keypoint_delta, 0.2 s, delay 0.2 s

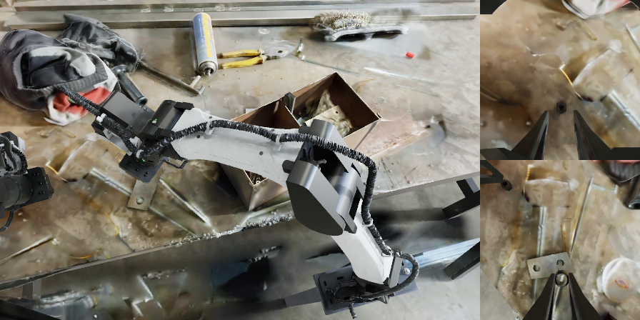R -194 614 303, -41 89 20, 43 -1 90, 19. L -424 653 261, -16 88 45, 94 0 33, 37. Camera 700, 3 89 46, 100 -4 0

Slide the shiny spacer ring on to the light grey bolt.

R498509498503500504499500496 L500500500496500499504500502
